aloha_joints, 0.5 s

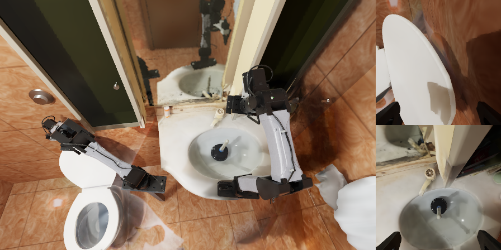R joints 15 77 100 -84 8 14, 280 -175 322, 48 0 -88, -2 -100 -1, 92. L joints 65 152 111 -31 -1 -29, 225 730 -94, 11 28 -95, 99 5 13, 91. Camera -136 24 931, 46 2 -89, 7 -100 2
[1.142, 2.650, 1.933, -0.543, -0.013, -0.510, 0.99, 0.260, 1.352, 1.745, -1.462, 0.134, 0.251, 1.00]

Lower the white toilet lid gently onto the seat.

[1.149, 2.847, 2.085, -0.503, -0.003, -0.497, 1.00, 0.260, 1.352, 1.745, -1.462, 0.134, 0.251, 1.00]
